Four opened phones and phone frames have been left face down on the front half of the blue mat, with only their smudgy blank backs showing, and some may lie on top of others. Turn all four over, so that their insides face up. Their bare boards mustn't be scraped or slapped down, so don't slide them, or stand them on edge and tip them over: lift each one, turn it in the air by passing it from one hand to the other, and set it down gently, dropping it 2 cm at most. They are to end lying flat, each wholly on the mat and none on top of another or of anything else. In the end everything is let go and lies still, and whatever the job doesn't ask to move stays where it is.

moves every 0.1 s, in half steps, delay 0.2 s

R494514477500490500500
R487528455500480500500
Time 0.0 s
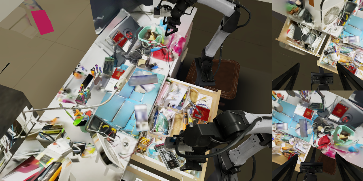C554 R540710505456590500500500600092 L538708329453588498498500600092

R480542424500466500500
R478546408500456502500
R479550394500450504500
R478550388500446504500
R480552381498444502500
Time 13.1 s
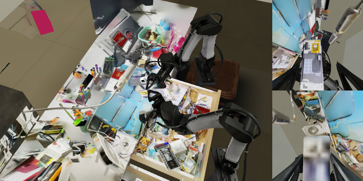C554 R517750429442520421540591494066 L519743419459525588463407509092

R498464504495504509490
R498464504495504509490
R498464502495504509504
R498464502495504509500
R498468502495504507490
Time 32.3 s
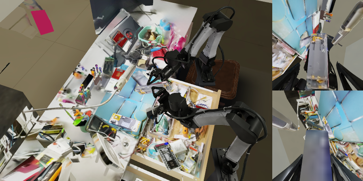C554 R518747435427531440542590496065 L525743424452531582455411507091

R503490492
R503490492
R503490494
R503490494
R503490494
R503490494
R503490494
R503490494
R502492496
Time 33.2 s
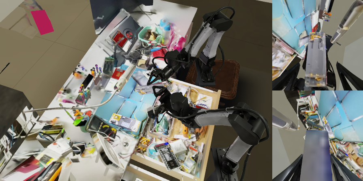C554 R518747434427531439542590495065 L526742424451530582456411506091

R500494498
R500494498
R500494498
R500496498
R500496500
L507502507500500498500
R500500500 L516504514502502496500
L520500520
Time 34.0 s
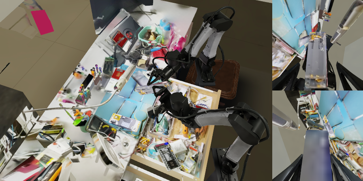C554 R518746434427530439542591494065 L526742424451530582456411506091

L518498522
L519492524502500502500
L517490524
L512490521502498504500
L510490517
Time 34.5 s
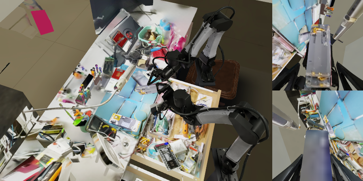C554 R518746434427529439541591494065 L531742429453530583455411507091

L503492510
L498496502
L494496499500498502465
L496496500500498502465
L496496500500500502484
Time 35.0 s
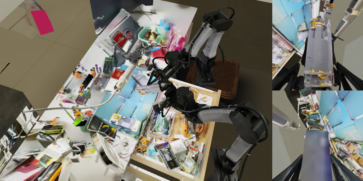C554 R518746434427530439542591494065 L533741432453529583456410506082

L496498500500500502491
L496498500500500502491
L496498500500500502491
L496498500
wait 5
R500498500500500498527
R500500500500500498527
R500498498500500498516
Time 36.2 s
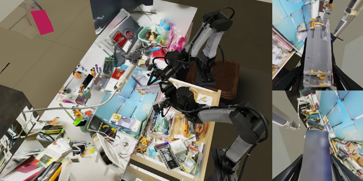C554 R518746433427530439541591494070 L533740432452528583457410505066

hold
hold
hold
hold
R498494498
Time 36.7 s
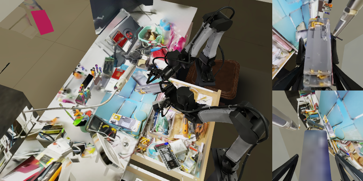C554 R518746434427530439543590493090 L533740432452527583457410505066

R498494498 L491508489490502503490
R498492498 L484516480479506508490
R505482514500500504500 L471520475466512518490
R515474527499500506500 L462508480461518528490
R526442534496498517500 L457500490456524537490
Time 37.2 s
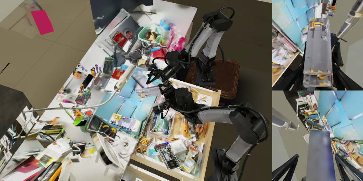C554 R519747434427531439544590494090 L532745429453536581456411514066

R532426541494496521500 L457508492450528539490
R538410536495494527500 L455514493446528542490
R539400530493492531500 L451516489446528542490
R541394528493492533500 L448516487444528544490
R541396528493492533500 L444516484444526544490
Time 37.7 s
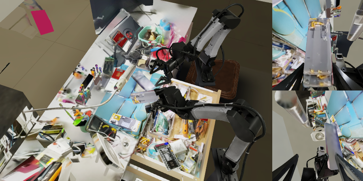C554 R523732440423519438532594488090 L525752426458556571474417549066

R541396528493492533500 L442518482442524544490
R541396526493490533500 L440520480440524542490
R539398524493490533500 L439522476438522543490
R536394520493492533500 L437522476438522543490
R534396517495492531500 L439522474438522541490
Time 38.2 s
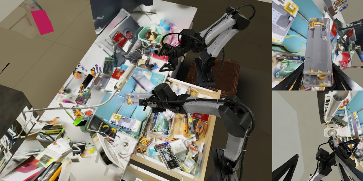C554 R529710447423497436511597481090 L518759423456571555502439579066

R530400517495492531500 L441524476438522539490
R521432512498494522500 L440528480438522539490
R514460503499494514500 L438532482439520536490
R512474499501496510500 L441538494449516529490
R510474501501498508500 L442540506458512524490
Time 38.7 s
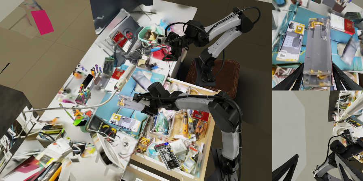C554 R534696451426483435498597477090 L508767419446577534525475594066

R508474501501498508500 L459522510476508519490
R508474501501498510500 L475500507487502513490
R508476501501498510500 L484484506495500509490
R508478501501498508500 L487480507499498508490
R508478501501498508500 L489482509501498506490
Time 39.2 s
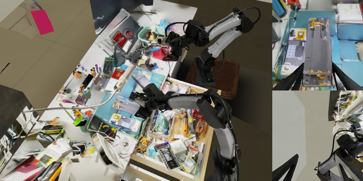C554 R534696451427483434498597477090 L501776419441578523534498594066

R508476501501498508500 L491486507
R508476501501498508500 L491486509
R508476501501498508500 L491486509
R508476501501498508500 L491486509
R508476501501498508500 L491486507
R506480501501500508500 L491486507
R504490502 L495490507
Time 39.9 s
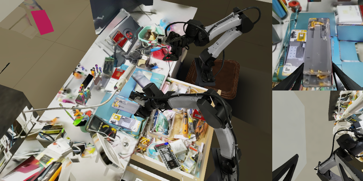C554 R534694451427482434497597477090 L500775419441577522534499594066

L496492504
L496492504
L496494504
L494494505
L494492505
L494492505
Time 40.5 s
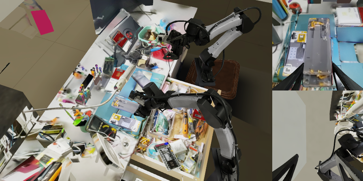C554 R535693451428481434495597477090 L500774419440577522534499594066

L496494504
L496494502
L496494502
L496494502
L496494502
L496494502
L496494504
L498496502
hold
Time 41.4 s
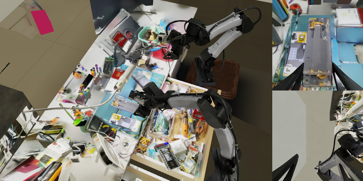C554 R535693451428480434495597477090 L500773419439576522534499594066

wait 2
L498508502
L496514502
L496516502
L494516505
L494514505
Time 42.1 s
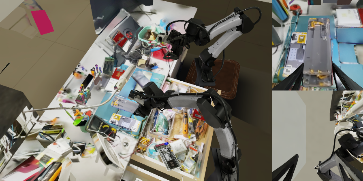C554 R535693451428480434494597477090 L499774420439576522534500594066

L494512505
L494514505
L494516505
L494514505
L494514505
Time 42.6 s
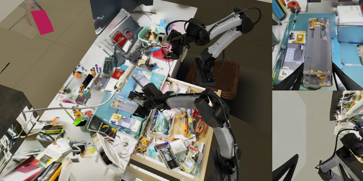C554 R535693451428480434494597477090 L499777420439576522534500594066

L494514505
L494510505
L494512505
L494514505
L494514505
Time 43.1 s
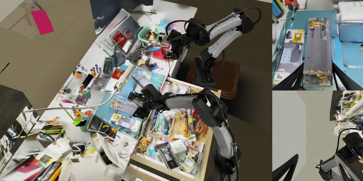C554 R535693451428480434494597477090 L498780421439577522534500594066

L498516502
L498516500500500498490
L502518498
L504522498498500496490
L504524496
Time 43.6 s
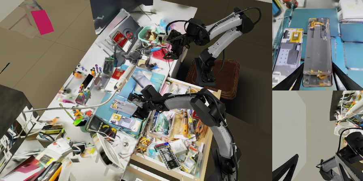C554 R535693451428480434494597477090 L498782421439576522534500594066

L500500500500500500490
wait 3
L500500500500500500514
L500500500500500500509
hold
L502504500
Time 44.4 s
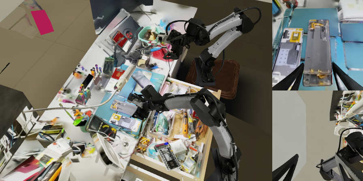C554 R535693451428480434494597477090 L498782421439576522534500594073

L502504500
L502504500
L502504500
R509520489503494494500 L504504500
R518540480509490485500 L502504500
R533570466515484474500 L502504500
R542588456519480470500 L502504500
R551604447523476467500 L498478502504500504500
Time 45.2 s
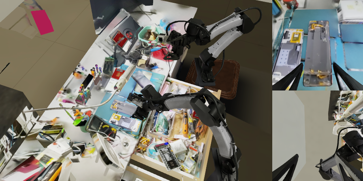C554 R536695450427486433500598479090 L497782421439576522533500594074

R555616444525474465500 L494452505507500507500
R559624444526474463500 L502440500507500507500
R561622445526474463500 L508428495507500507500
R559622450526474463500 L517412504507506509500
R557622452526476463500 L528410513503510510500
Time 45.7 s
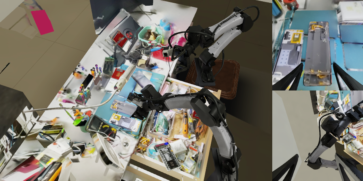C554 R546714440439513422527596496090 L497780421438575522533500594074

R559630452526476461500 L538414538499520510500
R561636451528478459500 L542416560495526511500
R560632458526480459500 L543418588497534514517
R556626462526484459500 L541414606502538518517
R549612471524488463500 L544442616503542514509
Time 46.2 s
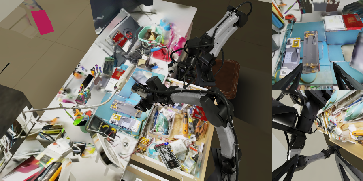C554 R558735429461538416546587518090 L503767429437572529543501590079

R546602477523488467500 L548476618505544508500
R531574491516494476500 L540520618502546500500
R520552500511498485500 L533560621497548492500
R514532503507500489500 L517566609495544488500
R514530503507500491500 L510556595495540488500
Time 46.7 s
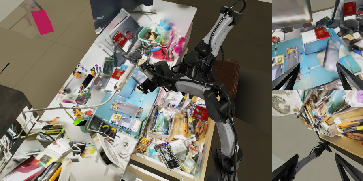C554 R565749423477553418558575532090 L510757454440565547564503577091

R514530503507500491500 L500540578497532492500
R512530503507500491500 L497534569497526494500
R512530503507500491500 L497538553497520494500
R512530503507500493500 L497546545497516494500
R512530503507500493500 L503540526497512494500
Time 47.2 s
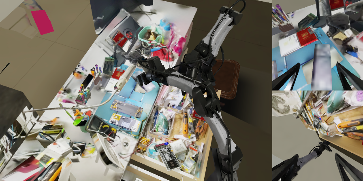C554 R565750423477553418559575531090 L508766472452568556577502564091

R511530505507500493500 L507530511497510494500
R511530505507500493500 L511518505497508494500
R511530505507500493500 L510512503498508496500
R511530505507500491500 L510514503498506496500
R511530505507500491500 L510520501497506494500
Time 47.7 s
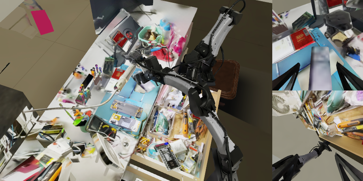C554 R566750423477553418559574532090 L506769476455569557579501561091

R511530505507500493500 L510520501497506494500
R511530505507502493500 L510520501497506494500
R511530505507502491500 L510520501497506494500
R511530505507500491500 L510520501497506494500
R511530505507500493500 L510520501497506494500
R509528505507500493500 L508518501498504496500
R509530505507500493500 L504512500
R511530505507500493500 L502506500
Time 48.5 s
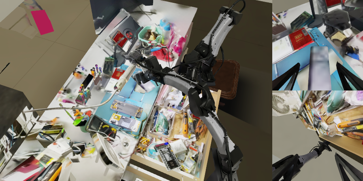C554 R566750423478553418559574532090 L507770476457569557580501560091

R511530505507500493500
R509530505507500493500
R511530505507500493500
R511530505507500493500
R511530505507500493500
R509530505507500493500
R511530505507500493500
R509524505505500493500
R508522503505500493500
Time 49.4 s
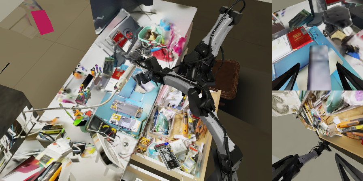C554 R566750423478553418559574532090 L508771476458570557581500559091

R508522503505500493500
R508522503505500493500
R508520503506500495500
R508520503506500495500
R506518503504500496500
R507516505504502496500
R507516505504502496500
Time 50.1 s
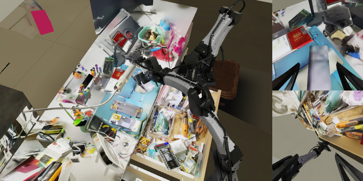C554 R566751423478554419560573533090 L508771476458570557581500559091

R504514504
R504512504
R504512502
R504512502 L502506496500496498500
R502510504 L501510494498492496500
R502510504 L501514492495490494500
R502510504 L499518494496490496500
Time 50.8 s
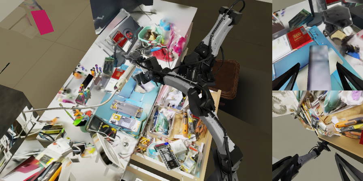C554 R567752423479554419560572533090 L508771476458570557581500559091

R502510504 L496516498500492498500
R502510504 L496512498500492500500
R502510504 L494510499502492500500
R502510504 L492512501502494502500
R502508502 L494512501500494502500
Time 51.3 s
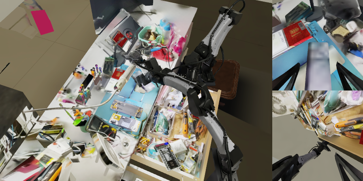C554 R567752423479555419561572533090 L509775475459573555580499560091

R500504500 L494520499
L494520499
L494514501
L492510503502494502500
L492508503502494502500
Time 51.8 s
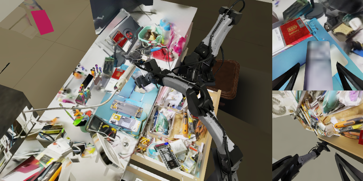C554 R567753423479555419561572533090 L508778475459574554580499561091

L492508503502494502500
L494508501502494502500
L494510501
L496516498500494500500
L497524494
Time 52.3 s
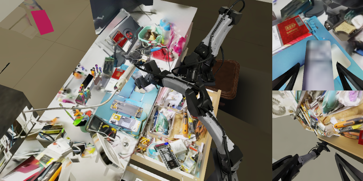C554 R567753423479556420561572533090 L508780476459573555579499561091

L499528494496494498500
L499532494496496498500
L501538492494496497500
L500500500500500500500
hold
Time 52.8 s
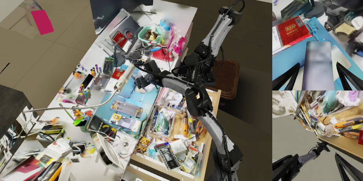C554 R567753423479556420561572533090 L508780476459573555579499561091

hold
hold
L500502498500498500469
L500502498500498500469
L500502498500498500485
L500504498498500500491
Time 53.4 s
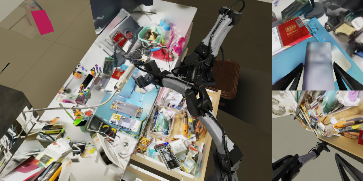C554 R567753423479556420561571533090 L507780476458572555579499561072

L500504498498500500491
L500502498500498500491
L498470500504498504490
L494436505509498505490
L500420500509498505490
L502402496509498507490
L505398489511498507490
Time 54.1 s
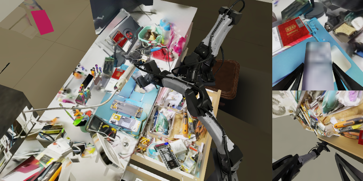C554 R567753423479556420561571533090 L508780476458572555579499561069

L507394485515498509490
L512394479521498508490
L513396474527498507490
L516400464528496503490
L520404458532496499490
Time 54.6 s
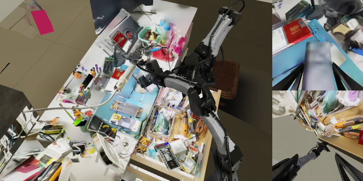C554 R567753423479556420561571533090 L510776473458571556579499561069

L521404452536494496490
L518404442538492496490
L517406434540490494490
L519408432541490492490
L523412427545488485490
